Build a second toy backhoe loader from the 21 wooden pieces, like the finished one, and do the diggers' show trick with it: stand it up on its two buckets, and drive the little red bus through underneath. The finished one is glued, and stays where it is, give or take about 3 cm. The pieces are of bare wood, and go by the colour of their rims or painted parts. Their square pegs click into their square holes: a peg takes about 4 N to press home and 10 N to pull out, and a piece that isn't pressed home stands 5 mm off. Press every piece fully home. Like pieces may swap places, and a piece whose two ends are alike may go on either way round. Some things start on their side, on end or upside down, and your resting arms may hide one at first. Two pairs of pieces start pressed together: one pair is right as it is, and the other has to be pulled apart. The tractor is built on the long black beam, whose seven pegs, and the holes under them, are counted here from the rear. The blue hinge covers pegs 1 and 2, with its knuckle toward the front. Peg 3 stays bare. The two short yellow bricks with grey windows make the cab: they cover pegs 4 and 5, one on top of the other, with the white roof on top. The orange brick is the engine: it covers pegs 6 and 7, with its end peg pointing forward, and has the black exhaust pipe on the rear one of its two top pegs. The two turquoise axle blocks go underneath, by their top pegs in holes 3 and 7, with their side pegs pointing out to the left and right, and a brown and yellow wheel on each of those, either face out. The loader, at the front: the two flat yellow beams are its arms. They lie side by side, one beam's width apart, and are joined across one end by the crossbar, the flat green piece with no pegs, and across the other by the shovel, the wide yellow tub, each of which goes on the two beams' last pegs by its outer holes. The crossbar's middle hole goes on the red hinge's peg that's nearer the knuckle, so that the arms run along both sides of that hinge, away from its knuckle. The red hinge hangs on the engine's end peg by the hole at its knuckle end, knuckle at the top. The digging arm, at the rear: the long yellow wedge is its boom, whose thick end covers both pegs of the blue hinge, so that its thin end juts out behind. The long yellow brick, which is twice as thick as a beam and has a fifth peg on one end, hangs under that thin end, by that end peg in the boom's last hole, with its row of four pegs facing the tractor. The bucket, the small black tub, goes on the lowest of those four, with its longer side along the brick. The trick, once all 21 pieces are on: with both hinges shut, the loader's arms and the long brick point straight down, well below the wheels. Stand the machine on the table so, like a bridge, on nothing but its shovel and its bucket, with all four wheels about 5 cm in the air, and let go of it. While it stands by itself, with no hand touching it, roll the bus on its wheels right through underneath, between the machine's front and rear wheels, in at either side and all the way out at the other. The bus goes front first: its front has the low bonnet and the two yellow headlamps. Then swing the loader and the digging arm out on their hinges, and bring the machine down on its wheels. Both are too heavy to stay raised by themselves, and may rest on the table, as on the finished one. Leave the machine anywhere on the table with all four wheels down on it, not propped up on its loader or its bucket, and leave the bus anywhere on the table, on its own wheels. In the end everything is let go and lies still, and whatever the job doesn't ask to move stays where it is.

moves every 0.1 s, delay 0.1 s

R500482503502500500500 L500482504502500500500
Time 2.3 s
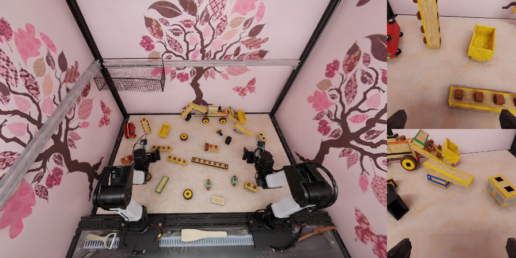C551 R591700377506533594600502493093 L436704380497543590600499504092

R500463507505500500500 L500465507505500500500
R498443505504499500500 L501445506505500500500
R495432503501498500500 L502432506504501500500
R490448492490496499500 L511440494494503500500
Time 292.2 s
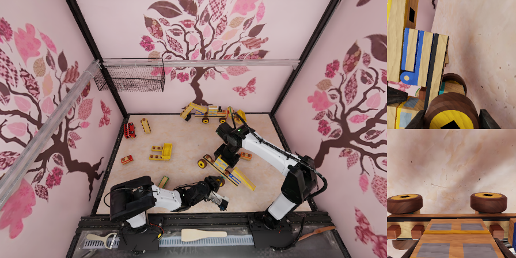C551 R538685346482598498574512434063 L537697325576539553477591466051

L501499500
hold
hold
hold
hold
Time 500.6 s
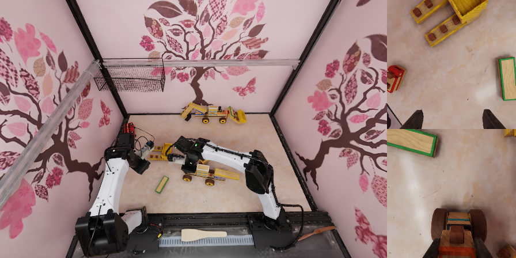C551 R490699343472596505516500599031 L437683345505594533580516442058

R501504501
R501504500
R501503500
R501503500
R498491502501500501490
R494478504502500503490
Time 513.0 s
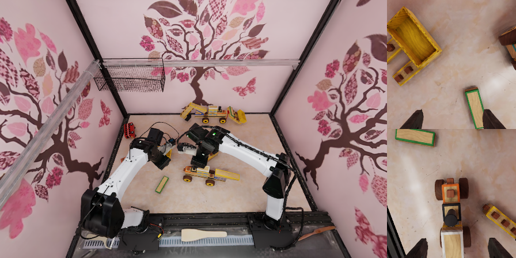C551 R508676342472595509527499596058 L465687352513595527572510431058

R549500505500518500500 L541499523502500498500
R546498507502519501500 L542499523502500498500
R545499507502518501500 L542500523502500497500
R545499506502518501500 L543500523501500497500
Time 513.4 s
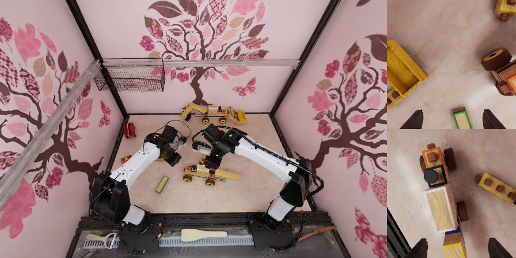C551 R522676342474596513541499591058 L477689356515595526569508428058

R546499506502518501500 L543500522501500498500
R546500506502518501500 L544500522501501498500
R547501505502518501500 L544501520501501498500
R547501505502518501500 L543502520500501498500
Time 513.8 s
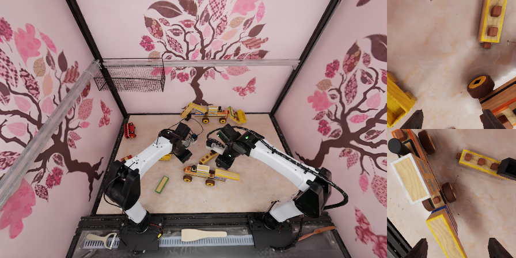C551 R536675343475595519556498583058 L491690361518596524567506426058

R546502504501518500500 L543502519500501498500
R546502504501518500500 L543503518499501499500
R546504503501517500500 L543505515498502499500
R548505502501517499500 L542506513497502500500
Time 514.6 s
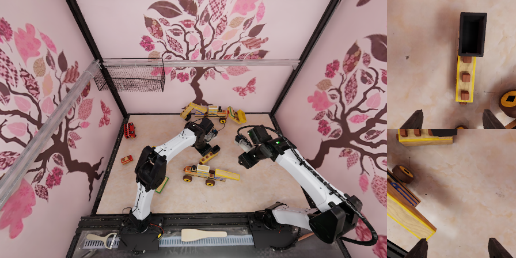C551 R568675346484593532584496554058 L520694372521596520561503421058

R545511499499513499500 L529508504495502501500
R540510499499511499500 L523508501495502501500
R526508499499506500500 L515507499496501501500
R519509500500504501500 L509510498496500501500
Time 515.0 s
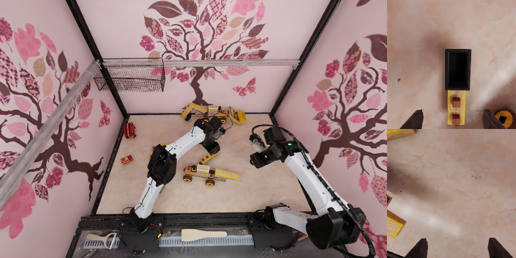C551 R582677346491594533592495539058 L528695375522596518558502419058

R516510501500504501500 L506512497497500501500
R517511500500504501500 L507513499
R514509501500503501500 L507513500
R510508501500502501500 L507511500
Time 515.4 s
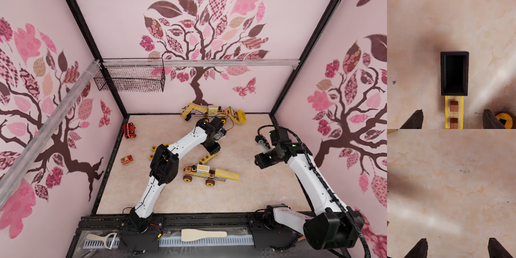C551 R588679346494594534594494534058 L529698374520597516558501419058

R507507501 L507509500
R506507501500501502500 L506507500
R507507501500502502500 L506507500
R507507500 L505507499
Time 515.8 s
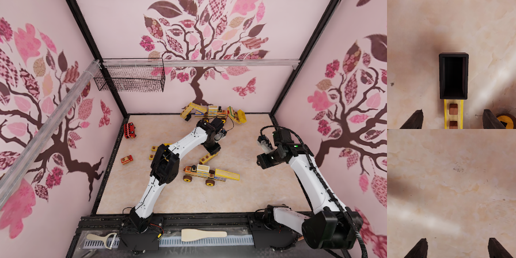C551 R591681346495594534595494531058 L529698374521596516558501419058

R507507500500502501500 L505507499
R505506500 L504506499
R502504500 L503503500
R501503500 L502500501
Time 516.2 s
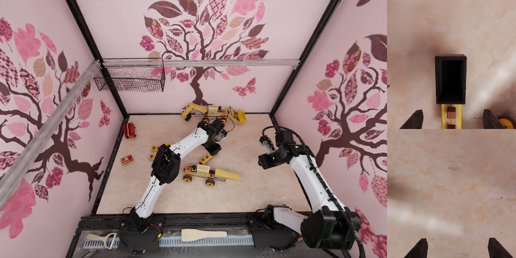C551 R593682346495594535596494529058 L530700374520597515558501419058

R500503500 L501499501
R500503499 L501498501
R500503499 L501497501
R500503499 L501497501
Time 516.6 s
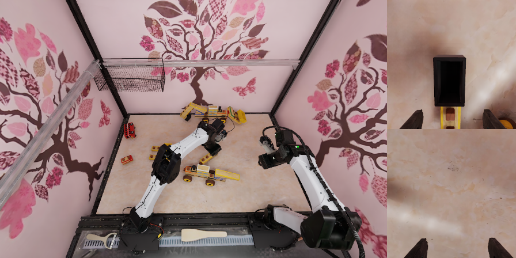C551 R593682346495594535596494529058 L530701374520597515558500419058

R499502500 L501497501
hold
hold
hold
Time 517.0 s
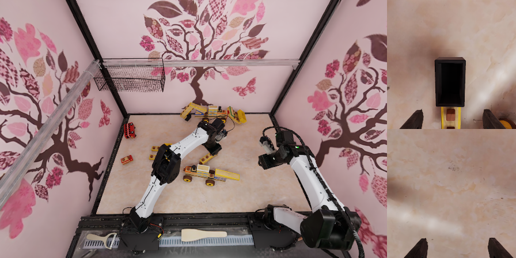C551 R593682346494594535595495529058 L531700374521596516558500419058

hold
L499501499
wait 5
L498505501499499501500
L497508503
L501516503
L504522503
L506526505
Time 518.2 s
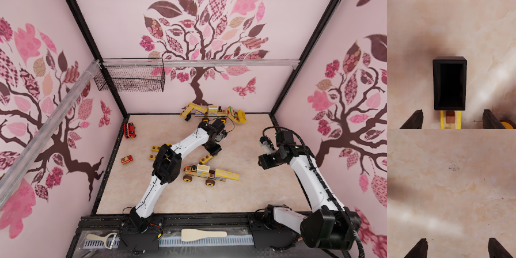C551 R593682346494594535595495529058 L531703375520597515559500419058

L506529505
L504524503
L503521502
L503517502
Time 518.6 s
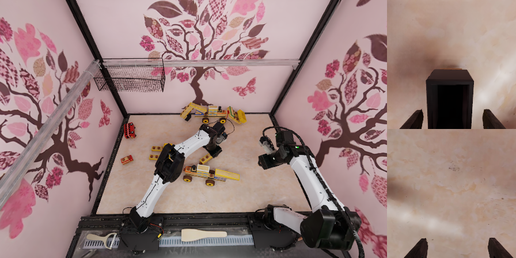C551 R593682346494594535595495529058 L533709376520597514559500419058

L502517502
L502517502
L500516501
L500515501
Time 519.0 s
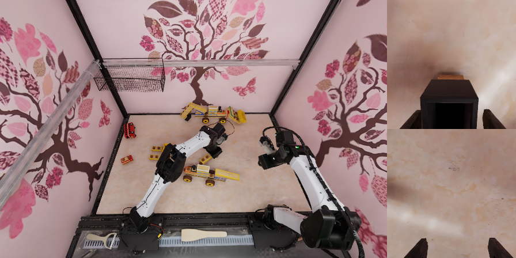C551 R593682346494594535595495529058 L534713376520597515559500419058

L500514501
L500512500
L499511499
L499510498
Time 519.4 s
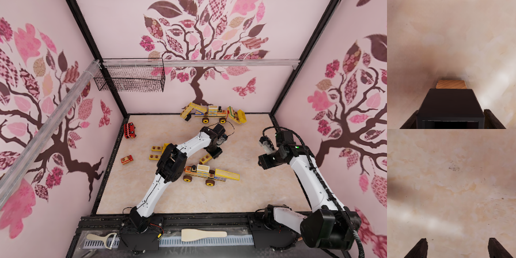C551 R593683346494594535595495529058 L534714377521597515559500419058

L499509498
L498510498
L498510498
L498508499
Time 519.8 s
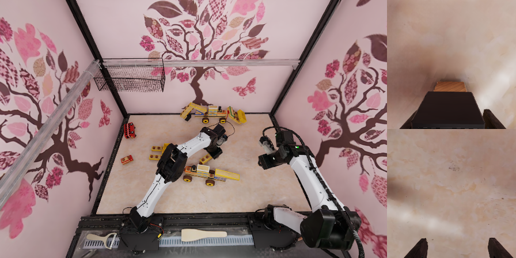C551 R593683346494594535595495529058 L534715377521597515559500419058

L499506500
L499505500
L499504500
L499503500500500500460
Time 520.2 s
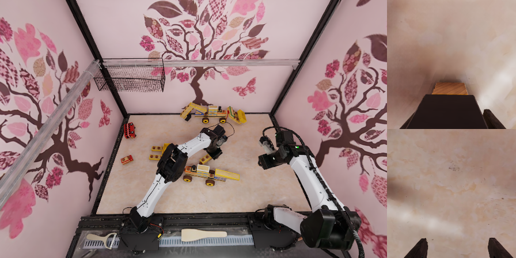C551 R593683346494594535595495529058 L534716377521597515559500419058

L499502500500500500460
L499501500500500500476
L499500500500500500487
L499500500500501500487
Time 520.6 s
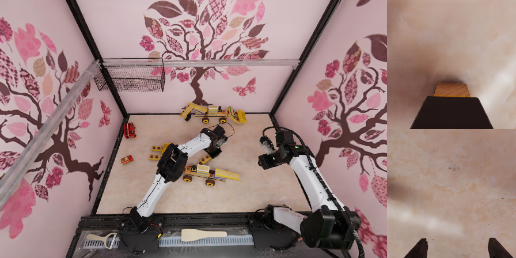C551 R593683346494594535595495529058 L534717377520597515559500419031

L499500500500501500487
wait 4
R493497506500502505500 L502485502501500499490
R486494512500504510500 L505471505503500497490
R483492516501505512500 L506463506504500496490
R476488521501507517500 L503456506506502491490
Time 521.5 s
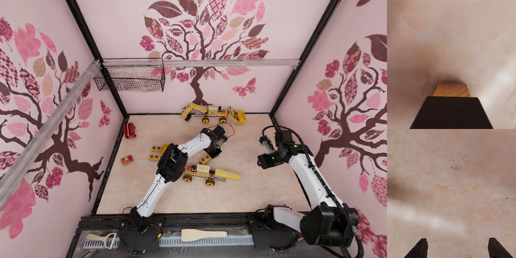C551 R591684347491594531596501527058 L534716376520597515559500419031

R470488523500509521500 L501450505509504486490
R465489525498510524500 L500445505513507481490
R463491525496511526500 L503439511518508476490
R462489525495512526500 L509436518522509472490
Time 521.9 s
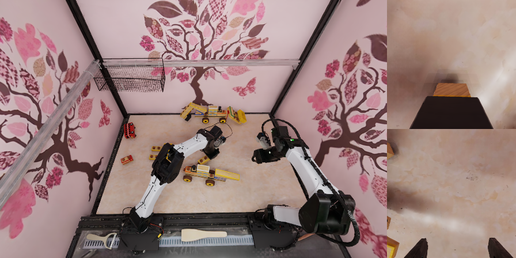C551 R584684353476593529597519517058 L530711373529594516555497417031

R462488525494512527500 L513437519524510471490
R461488524493512527500 L515438519525512472490
R461488524491511526500 L516436518526512472490
R461488523490510526500 L516434518528513473490
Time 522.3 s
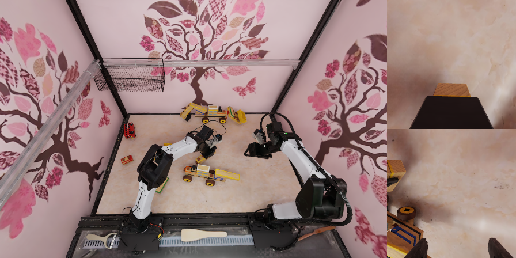C551 R575685360459588524591541502058 L529705374548584525548498412031

R461487523489510526500 L514431518529513473490
R462487522487510525500 L514429517531513474490
R462486521486509525500 L513428517532512475490
R462486521485509524500 L512429515532512476490
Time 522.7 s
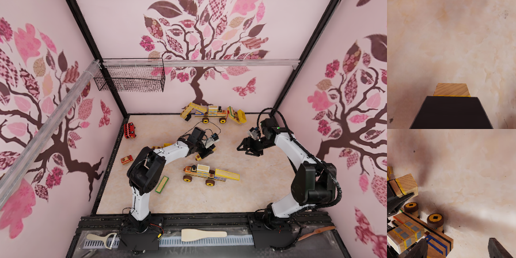C551 R566685366444581517580559486058 L528698375565569533540506409031

R462486519484509524500 L511430514532513477490
R462486519483508523500 L509431513533512478490
R463486519482507523500 L508431512534512479490
R463485519482507522500 L507432510534512480490
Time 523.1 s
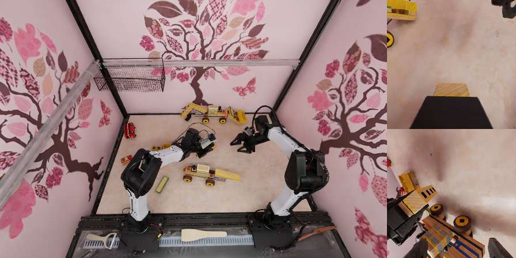C551 R557685373431571509566568468058 L528693376576552538533518407031

R464486517481506522500 L507431510535512481490
R464485516479506522500 L506430509536512482490
R465485517479505521500 L505429508536511482490
R466486516477504521500 L505436506530509485490
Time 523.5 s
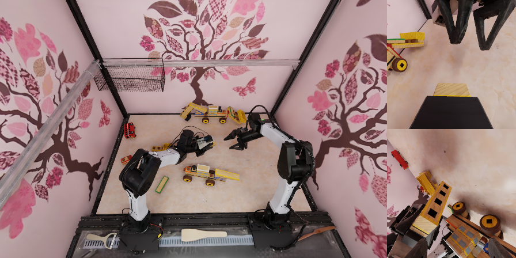C551 R548686379420560502551570450058 L528687378585535539528534410031

R466486514476504520500 L505444505523506488490
R467487511474503519500 L505452504517504491490
R468487509473503518500 L505458503514503492490
R476486505480501515500 L503461503512502493490
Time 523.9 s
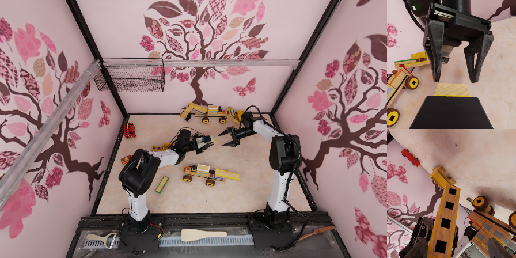C551 R539687385412547494539564433058 L528682378588527539526541413031

R479486504481501514500 L503463503511502494490
R481486504482501513500 L502466503510501494490
R480487505483500512500 L502471503508501495490
R483489502485500510500 L502479504506500497490
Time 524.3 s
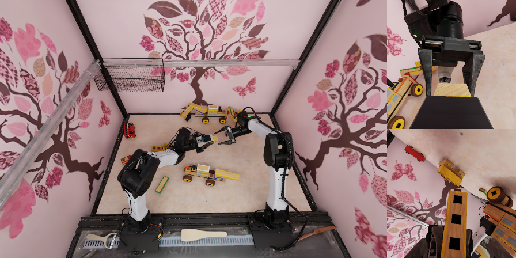C551 R535687387408539490533557424058 L529677378590521539526545415031

R485489499489499508500 L501488504503500498490
R487489497491499507500 L501494503
R486490498494499507500 L500498502
R486492498494499506500
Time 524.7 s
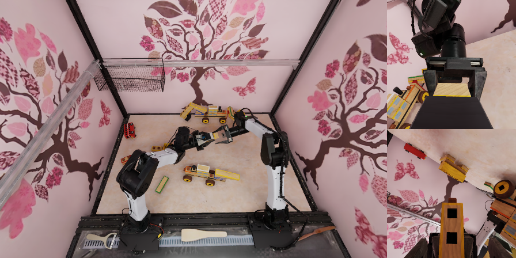C551 R532687388407535487530551420058 L529673379590517540527549417031

R486494498495499506500
R489495498495499505500
R492496498496499505500 L500502500
R495497497496499505500 L500502500
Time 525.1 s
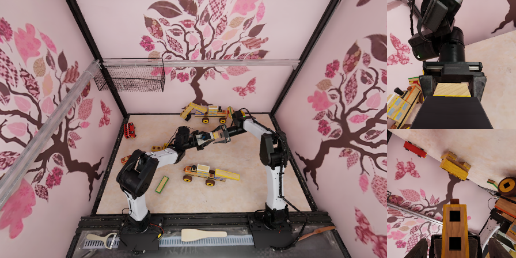C551 R529686388407533486530550418058 L529672379590517540527549417031

R495497497496499505500 L500502500
R496497496496499505500 L500502500
R496497496496499504500 L500502500
R496498496497499503500 L500502500
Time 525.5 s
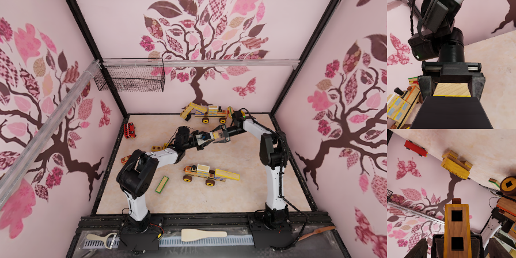C551 R528686388406531486528549418058 L529672379590517540527549417031

R497498497498499502500 L500502500
R498499498 L500502500
L500502500
L500502500
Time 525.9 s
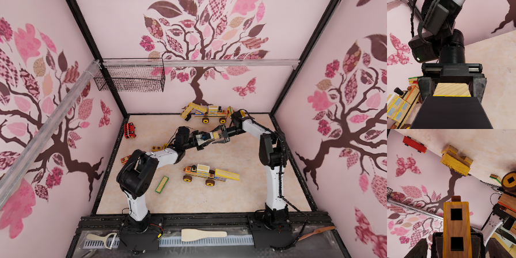C551 R527685387405529485528548417058 L529672379590517540527549417031

hold
hold
R496497498501500500500
R492495497502501500500
R484497496
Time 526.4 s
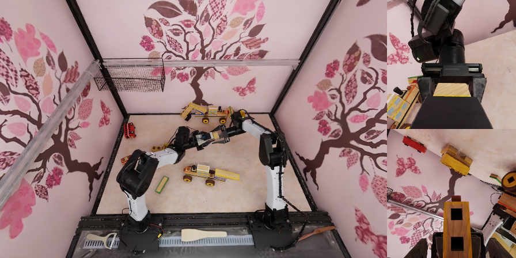C551 R527687387405529484528546416058 L529672379590517540527548417031

R479493497504500500500
R482484502508501501500
R485481505509501501500
R486482503509501501500
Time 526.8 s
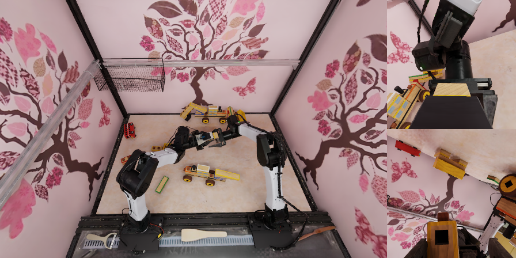C551 R522691385406528483528543414058 L528673380590517540528548417031

R484484502508500500500
R484484501508500500500 L502500498
R485484500508500500500 L503499497
R484486498508499500500 L504499496
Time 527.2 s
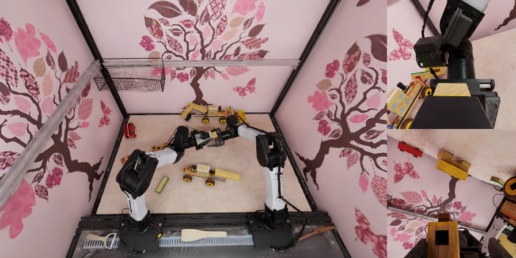C551 R520692386405528484527543414058 L527673381589519543530548417031

R484487498508499500500 L505498495
R484487498508499499500 L505497495501503499490
R484487497508499499500 L505497495501503499490
R492487501507500499500
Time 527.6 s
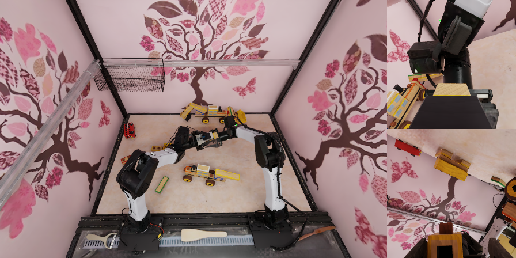C551 R515692383406527481529543415058 L530673378591518538526548416031

R499487507508502499500 L495500506
R502487508508503499500 L495501506
R501487508508503499500 L496501505
R501487508508503499500 L496501505
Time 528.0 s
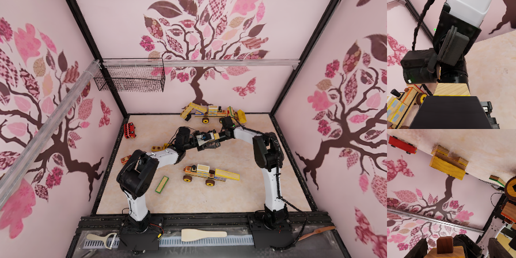C551 R514693383406527480530543415058 L530672378591517538526548416031

R501486508508503499500 L497501504
R501486508508503499500 L498501503
R502486508507503499500 L498502502
R502486508507503498500 L499502502
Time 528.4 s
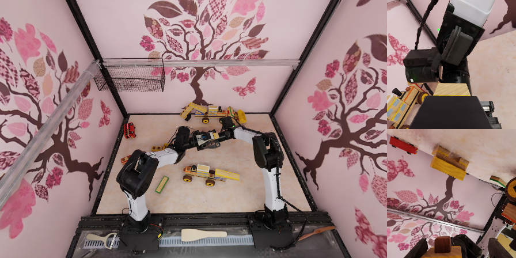C551 R514693383406527481529543415058 L529672378591517539527548417031

R502486508508503498460 L499502502
R501487507507502499460 L499501501
R501488504505501500477 L499501502
R501492501502500500487 L496502504501497501490
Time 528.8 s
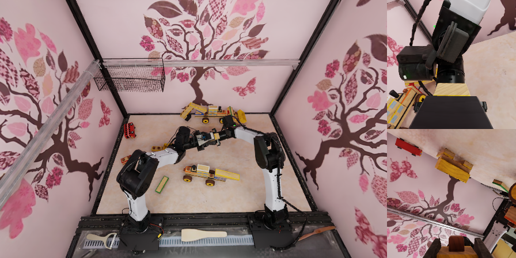C551 R515691385406530485528547416031 L530672378591517537525547416031

R500493500501500501487 L496503504
R500493499501500501487 L496503504
R500494499 L497504504
R500495499 L497505503499498502490
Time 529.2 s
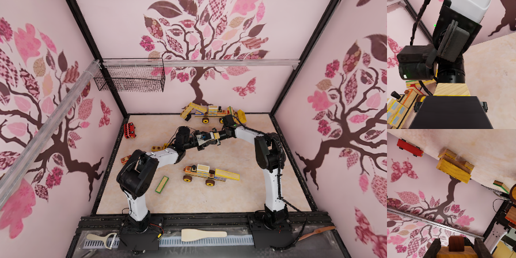C551 R515691385406531486528548417031 L530671378592516537526548416031

R499496498 L497505503499498502490
R499496498 L497506503499498502490
R500496498 L497506503499498502490
R500497498 L497506503498498502490
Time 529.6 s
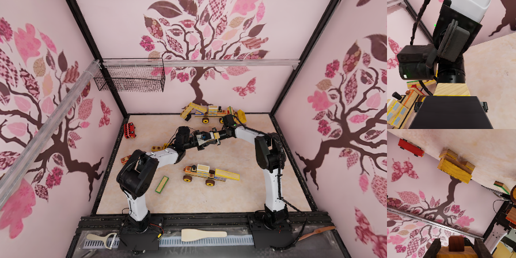C551 R515690385406531486528549417031 L530671378591516537526549417031

R500497498 L497506502498498501490
R500497497 L497505502498498501490
R500498498 L497506502498498501490
R500498498 L497505502498498501490
R500498498 L497506502498498501490
R499498498 L498506502
R500498498 L498505502
R500498498 L498505502
R500498498 L498505502
R499498498 L498505502498498501529
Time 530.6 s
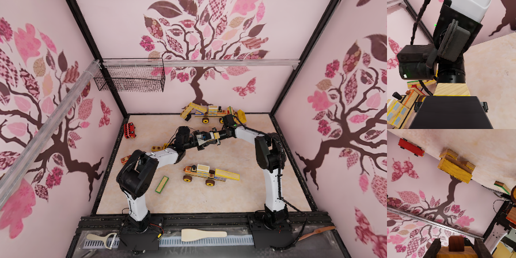C551 R515690385406530486528549417031 L530671378591516537526549417031

R500498498 L498505502499498501529
L500503499499500500521
R500509504501501497490 L512495485502509497500
R500514505501502496490 L515492483502511497500
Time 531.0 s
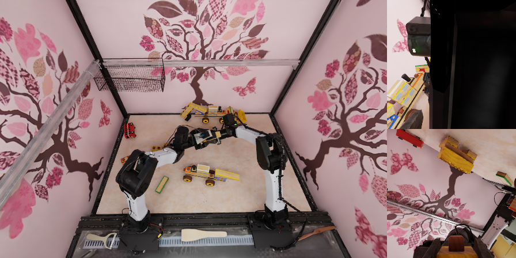C551 R514686384405526483528548417031 L525674383585521548534548419058

R500513505501502496490 L514492484502511497500
R500513505502502496490 L512492486502510497500
R500512505502502497490 L511492487502509497500
R501512505502502497490 L504485484504509496500
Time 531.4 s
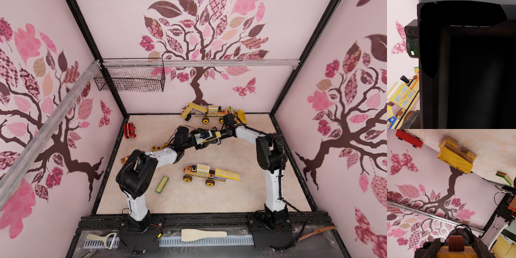C551 R515686384405527484528548417031 L527674382587520545531548418058

R501511505501501497490 L496479482505508496500
R500510503 L486481483504505497500
R500508502 L479479484504504498500
R504499503504501500490 L479478488504502498500
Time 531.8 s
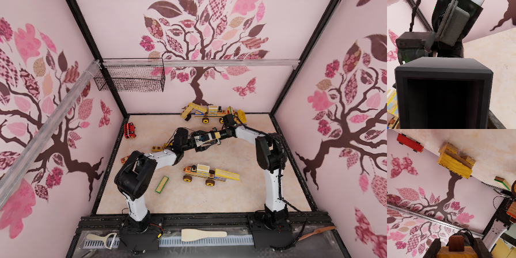C551 R515689384406529485528548417031 L526672376590518539527548417058

R509491504509501502490 L480482491504501498500
R513485504513501503490 L483488491
R517480504515502503490 L484491491
R524475503521502504490 L475488488502501500500
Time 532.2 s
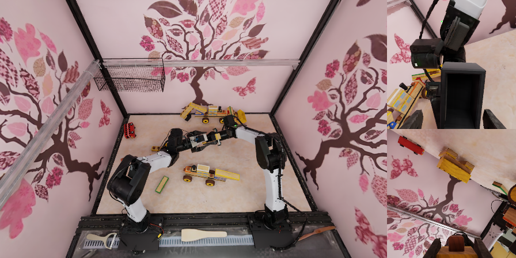C551 R517691385406530487528552419031 L520670374590516540528549417058

R529469502527501504490 L467485484
R532468501532501504490 L483485478497502504500
R533470500533501503490 L504488474491504509500
R533475497533501502490 L522503472484505514500
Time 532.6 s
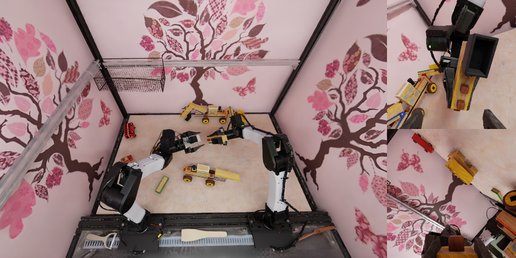C551 R525687386405530495525567431031 L513667371590517540528550418058

R532477496534500502490 L528514474481504518500
R531478495534500501490 L524519477480501521500
R530478495534500500490 L520522477480499524500
R529478494534500499490 L518522477481499525500
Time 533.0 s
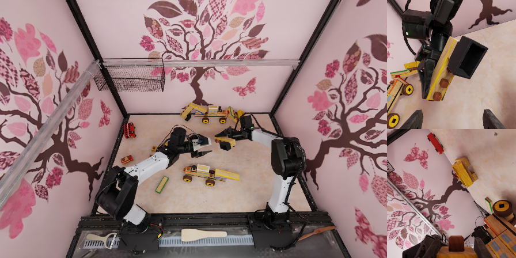C551 R537683384405530506524585454031 L525667360589537528513539409058

R529479493535500498490 L516526477482499527500
R529481491535500498490 L514530476482499528500
R528483490534500497490 L512529475483500529500
R527484490534500496490 L510526474485501529500
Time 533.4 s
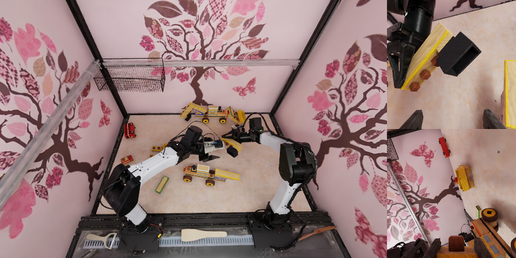C551 R546680381406529516526594479031 L535672353579559519503527404058

R527485490534500495490 L509524474487501529500
R526486489534500494490 L507524472488502530500
R526487488534500493490 L505525471488503531500
R524488487533500492490 L503525471489503532500
